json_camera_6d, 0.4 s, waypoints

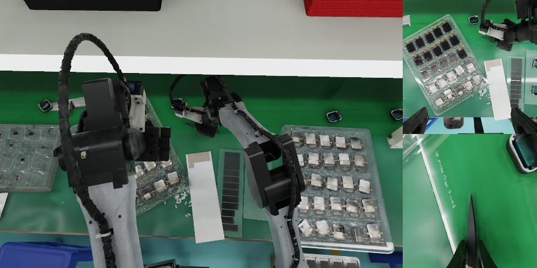R -5 -27 929, -35 20 91, 29 -90 32, 16. L -126 13 583, 3 -4 100, 100 3 -3, 93. Camera 836, -2 -44 -90
{"right": {"position": [-0.005, -0.027, 0.929], "rotation": [-0.889, -0.380, -0.257, 0.295, -0.902, 0.316], "gripper": 0.016}, "left": {"position": [-0.126, 0.013, 0.583], "rotation": [0.030, -0.999, -0.046, 0.999, 0.031, -0.029], "gripper": 0.093}}

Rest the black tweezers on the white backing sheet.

{"right": {"position": [-0.001, -0.027, 0.931], "rotation": [-0.892, -0.380, -0.246, 0.295, -0.900, 0.320], "gripper": 0.000}, "left": {"position": [-0.125, 0.013, 0.583], "rotation": [0.029, -0.999, -0.046, 0.999, 0.031, -0.029], "gripper": 0.093}}
